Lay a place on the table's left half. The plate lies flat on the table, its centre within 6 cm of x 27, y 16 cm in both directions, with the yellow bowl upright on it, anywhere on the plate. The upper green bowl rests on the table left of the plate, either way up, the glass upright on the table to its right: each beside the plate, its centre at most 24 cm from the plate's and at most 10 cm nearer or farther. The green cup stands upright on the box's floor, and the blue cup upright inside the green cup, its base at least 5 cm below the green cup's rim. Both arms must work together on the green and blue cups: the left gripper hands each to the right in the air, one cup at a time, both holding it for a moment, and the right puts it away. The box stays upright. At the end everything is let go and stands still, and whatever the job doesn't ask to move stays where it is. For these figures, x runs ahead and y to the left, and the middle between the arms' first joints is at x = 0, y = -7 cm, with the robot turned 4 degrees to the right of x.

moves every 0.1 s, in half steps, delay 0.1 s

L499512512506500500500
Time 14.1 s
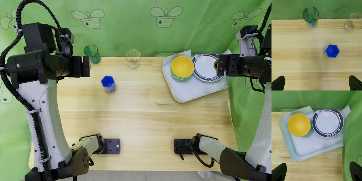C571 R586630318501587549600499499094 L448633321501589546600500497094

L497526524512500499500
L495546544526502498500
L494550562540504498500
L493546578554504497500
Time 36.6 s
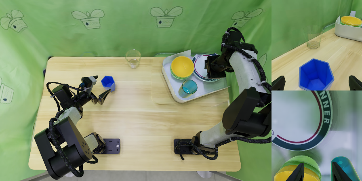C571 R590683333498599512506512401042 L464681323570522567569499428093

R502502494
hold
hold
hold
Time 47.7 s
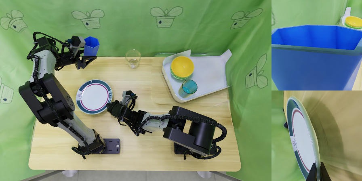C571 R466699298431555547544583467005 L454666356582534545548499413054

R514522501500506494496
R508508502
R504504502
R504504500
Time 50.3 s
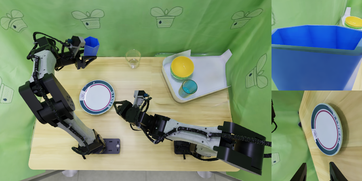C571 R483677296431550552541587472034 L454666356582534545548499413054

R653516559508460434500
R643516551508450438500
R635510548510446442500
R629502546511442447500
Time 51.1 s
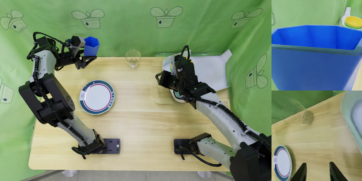C571 R534677328456573552584554495034 L454666356582534545548499413054

R621508547507442454500
R621504549507442456495
R619502553509444456495
R609502553506446460500
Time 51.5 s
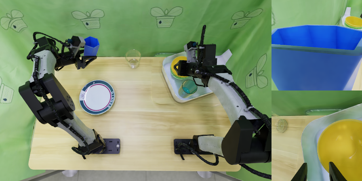C571 R557678342467580550594531514031 L454666356582534545548499413054

R601502546506450462500
R574502529502458472500
R553502515499466480500
R522502497495474490500
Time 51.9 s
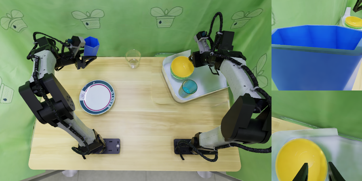C571 R574678353475583550594510531030 L454666356582534545548499413054

R505504488492482496500
R495504482490488501500
R495504482490492503500
R495502482490494505500
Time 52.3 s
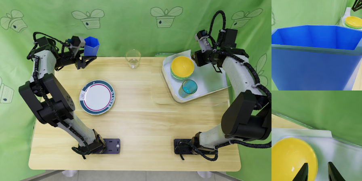C571 R577678355475583550592505538030 L454666356582534545548499413054

R495502484490496505500
R495502484490496505500
R495504486492498506500
R493504488494498506500
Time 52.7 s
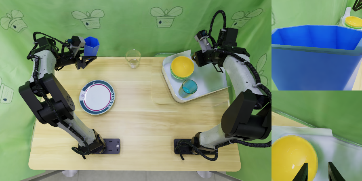C571 R577677354475584547592505539030 L454666356582534545548499413054

R494502492
R496500498
hold
hold
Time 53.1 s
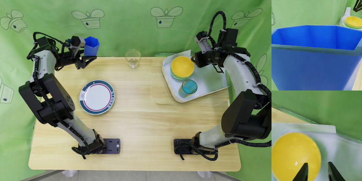C571 R576678352473585545591509540030 L454666356582534545548499413054

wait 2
R502520504
R504540504500500502500
R504554504
R502566500
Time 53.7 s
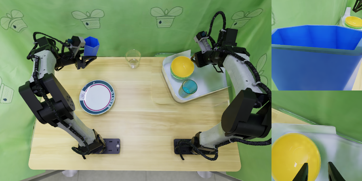C571 R576680353472585545591509540030 L454666356582534545548499413054

R500564496
R498558496
R498538500
R498526500
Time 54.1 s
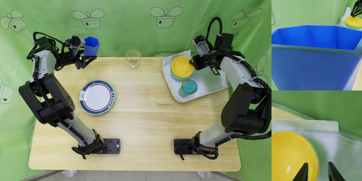C571 R577687353471585544591510540030 L454666356582534545548499413054

R500518498
R498516496
R498518492
R498520492
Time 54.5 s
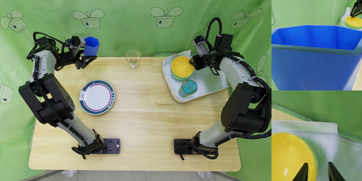C571 R577688354472585545591509540030 L454666356582534545548499413054

R498516492
R498508496
hold
hold
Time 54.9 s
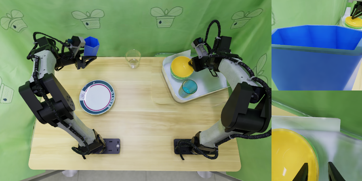C571 R577690353472585545591510540030 L454666356582534545548499413054

hold
hold
hold
R500500498500500500471
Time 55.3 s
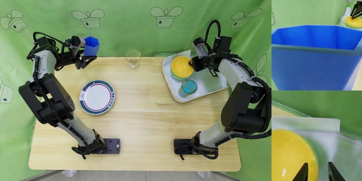C571 R577690353472585545591509540030 L454666356582534545548499413054

R500500498500500500471
R500498500500500500489
hold
hold
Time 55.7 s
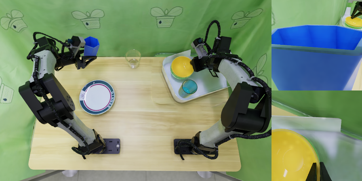C571 R576690353471585545591510540005 L454666356582534545548499413054

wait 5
R502476500
R502452500
R502416500
R502380504
R480356499
R457346483
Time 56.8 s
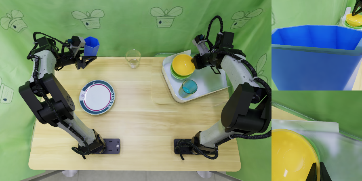C571 R577683353471585543591511540005 L454666356582534545548499413054

R408388460502502500496
R363436446
R340476436494504504496
R344504434492508504496
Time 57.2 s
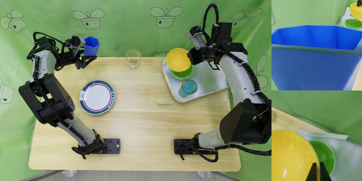C571 R561668349470584544589509544005 L454666356582534545548499413054

R357504447496514502496
R362496458504518502496
R360486465510520503496
R358482469512520505496
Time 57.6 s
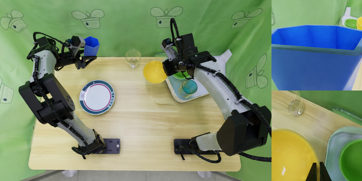C571 R535674338469588535588512546005 L454666356582534545548499413054

R357482471512520505496
R357488473510520507496
R355496479508520506496
R347496487510520507496
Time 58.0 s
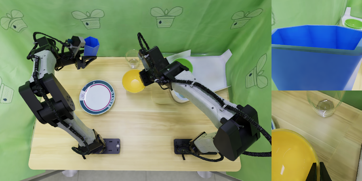C571 R510675327469588535588512547005 L454666356582534545548499413054

R342488488511520509496
R339482486511520509496
R341486484511520511496
R347494481509520509496
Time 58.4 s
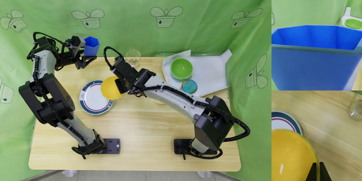C571 R484678321469588535588513546005 L454666356582534545548499413054

R389528483506518504496
R425556489504516502496
R466564504506516500496
R479556515508514504496
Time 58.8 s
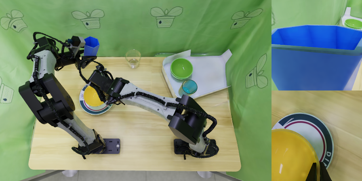C571 R467684315469588535588514545005 L454666356582534545548499413054

R487542519510512507496
R491538517510510505496
R489524515510508505496
R491514515510508505496
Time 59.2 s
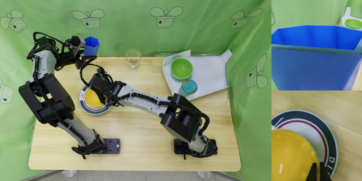C571 R465692315469588536590514542005 L454666356582534545548499413054

R493506514508508502496
R495502514508508502496
R495502512508508500496
R495502512508508500496
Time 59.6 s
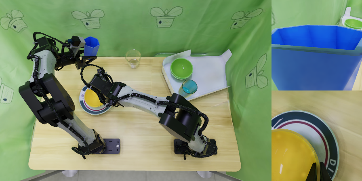C571 R465693316469587537590514542005 L454666356582534545548499413054

R497504512506506500496
R498504508
R498500504
hold
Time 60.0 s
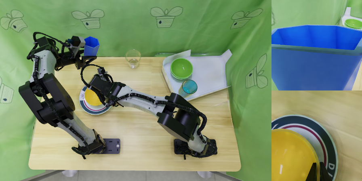C571 R465694317470586540591513539005 L454666356582534545548499413054

hold
hold
hold
R500498498500500500526
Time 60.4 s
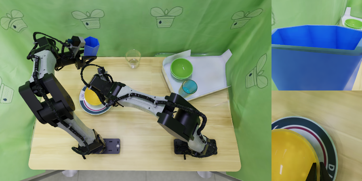C571 R465694318470586541591513539005 L454666356582534545548499413054

R500498498500500500526
R500498498498500500519
R500498496
R502474496
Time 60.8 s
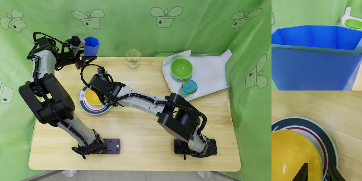C571 R465694318470586541591514539030 L454666356582534545548499413054

R502454496
R512414497502496502500
R520378501504494504500
R562374504513484513511 L521504491502504498490
R596372508523474521511 L543508483502506496490
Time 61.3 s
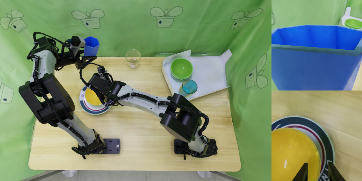C571 R466689317471587541591512540033 L454666356582534545548499413054

R636392510530466528517 L576510469505510490490
R645410521534460532512 L604496462511514489490
R635418522538452536517 L614476465519514487490
R623416520544446539511 L608468475525512487490
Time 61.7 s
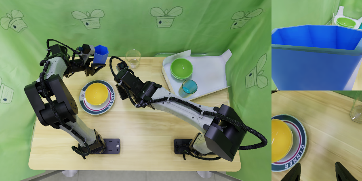C571 R492678318460579546586515549054 L466674348586533538543491410054

R615408513548440541517 L591468484525510485490
R612406507550436541511 L583470489523508485490
R604410500550434537516 L577470493523508485490
R597416492550434535510 L577466491523508485490
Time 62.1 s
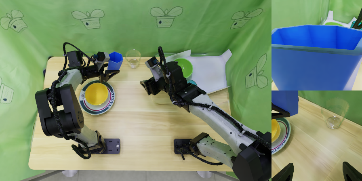C571 R519670324442564550575518563076 L482676341590527534538490408054

R583424481546434533513 L577462493525508487490
R578430471544434531508 L577460493527508488490
R550442463536440526508 L579460491527508488490
R530448462529448524500 L579462491527506488490
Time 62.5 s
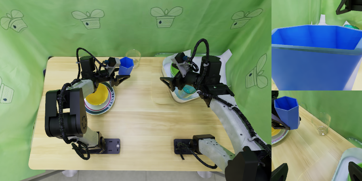C571 R539664328427548549561513578091 L495678336594520529531489406054

R500452468523458519500 L587468491527506486490
R488456471517468515500 L593476490525504485490
R485462475513478513500 L604482502521500487490
R489466481507484512500 L609478517521496489490
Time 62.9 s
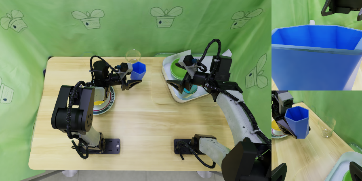C571 R542662326418541541548509587094 L511679329597514520522491403054

R493468486505488510500 L590468534521490491490
R493468488505490510500 L567464546521486491490
R495472490503492510500 L535458550521482491490
R494480492504494508500 L515464545518484493490
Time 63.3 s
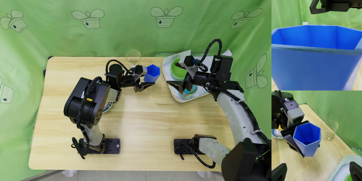C571 R542660325417539539545508589094 L525680327598512517518492402054

R496486494502496506500 L506468534516486495490
R498490496 L504472530514490495490
R500494498 L506470528514490495490
R500496500 L506470526514492495490
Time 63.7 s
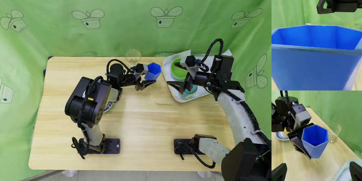C571 R541658324414535537542509590094 L526679330597511521521493403054

L505474522514494495490
L503482512510496497490
L502490506506498498490
hold
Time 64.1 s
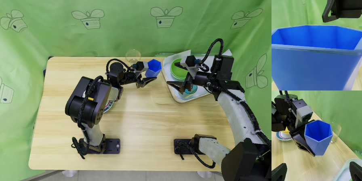C571 R541658324414535537542509590094 L526676333597508524524498403054

hold
hold
hold
hold
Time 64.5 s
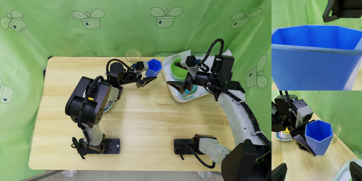C571 R541657323414535537542509590094 L526675333597508525525499403054

R485506509
R471510518
R448518531
R431530540
R429538546494504498500
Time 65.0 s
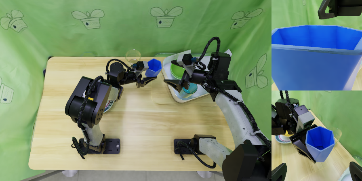C571 R535655325413533536540506591094 L526675333597508525525499403054

R435544550492508498500
R447538547492510498500
R453526545496512498500
R474520536498512498500
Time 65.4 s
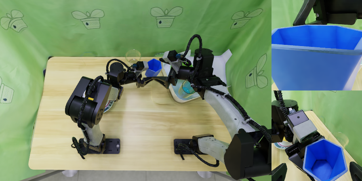C571 R524658330412534534539508592094 L526675333597508525525499403054

R488514531500510498500
R496512526500508496500
R499514520500506496500
R497514520500506496500
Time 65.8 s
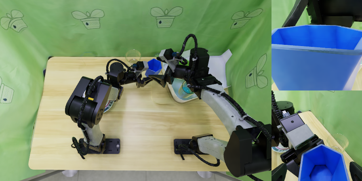C571 R522659332413534536541509591094 L526675333597508525525499403054

R497514518
R497512514
R497504510
R500498506
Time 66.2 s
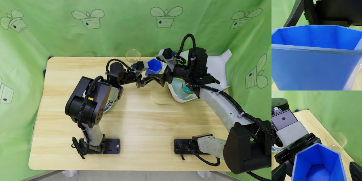C571 R522661333414536537543509590094 L526675333597508525525499403054

R500498502
R500500500
hold
hold
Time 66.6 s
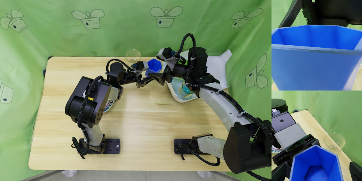C571 R522660334415535538543508590094 L526675333597508524525499403054

R500502498498498500460
R500502498498498500460
R500502498498498500460
R502502500500500500460
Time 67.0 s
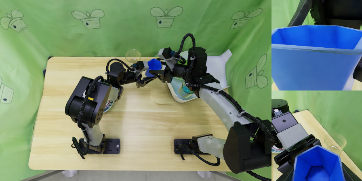C571 R522660334414535537543508590060 L526675334597508525525498403054

R502502500500500500460
R502502500500500500460
hold
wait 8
L500500498500500500540
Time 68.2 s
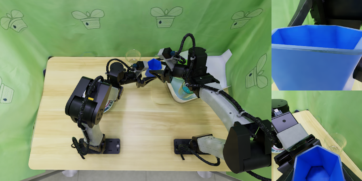C571 R522660334414535537543508590060 L526675334597508525525498403054

L500500498500500500540
L500500498500500500534
R500496498
R500494498
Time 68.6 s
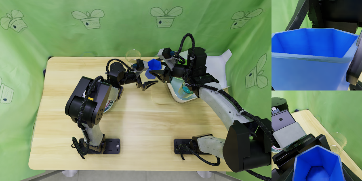C571 R522661334414536537542509590060 L526675333597508523524498403093

R500496498
R500494498
R522490501 L506502508496492504500
R544486503 L511504513491488509500
R572482500500502500490 L524506526479478519488
R588474497 L532504540472468528488
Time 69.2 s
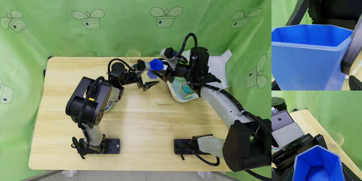C571 R524662334415536538543508590060 L527676333597509524524497403093

R604468468500510498490 L539504554464458536482
R614464441500520494490 L538516560457450543489
R619464415499528490490 L534534562447444551482
R620480397495532490490 L526544566440436556488
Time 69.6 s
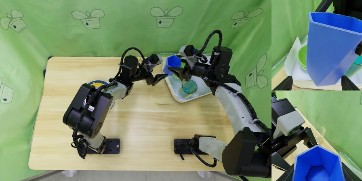C571 R546656335423537551555501583060 L539674337591527532536488407068

R603514392482530495490 L514550573438430558482
R592534399478528497490 L510556563436432558488
R551554425480516503490 L513576549434436558483
R515562445484506505490 L506590536432438560489
